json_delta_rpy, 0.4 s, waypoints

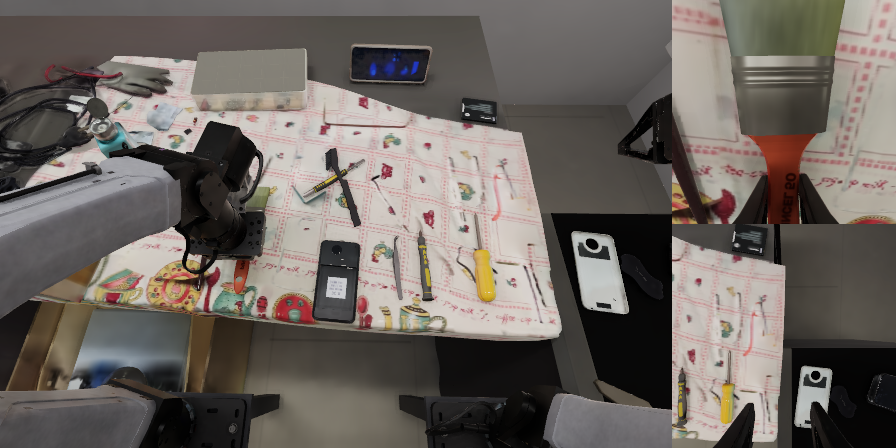R 319 -365 221, 41 1 -91, 0 -100 -1, 41. L 256 159 27, 8 -2 -100, -2 -100 1, 23. Camera 56 -3 551, 43 2 -90, 2 -100 -1

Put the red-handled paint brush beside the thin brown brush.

{"left": {"position": {"x": 2.4, "y": 3.8, "z": -11.7}, "rotation": {"roll": 0.9, "pitch": 0.0, "yaw": 1.4}, "grip": 0.00}}
